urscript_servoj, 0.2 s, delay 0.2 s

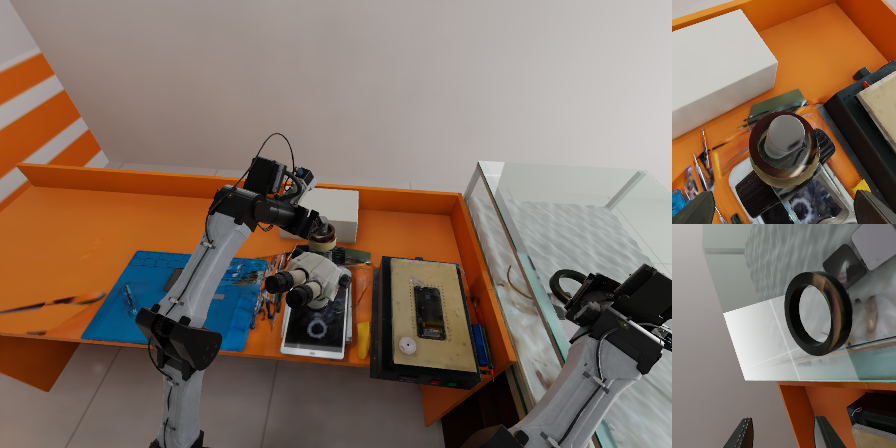R joints -47 84 92 -42 -11 84, 312 -549 347, 69 -48 -54, -45 31 -84, 36. L joints -18 121 142 -68 17 6, 485 53 316, 53 -47 -71, -54 -83 14, 84. Camera -42 -39 875, 68 2 -73, 7 -100 3
servoj([-0.8188, 1.4592, 1.6072, -0.7324, -0.1867, 1.4574]) # right
rq_move(155) # right
servoj([-0.3094, 2.1122, 2.4747, -1.1868, 0.2883, 0.1002]) # left
rq_move(21) # left

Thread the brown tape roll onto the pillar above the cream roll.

halt
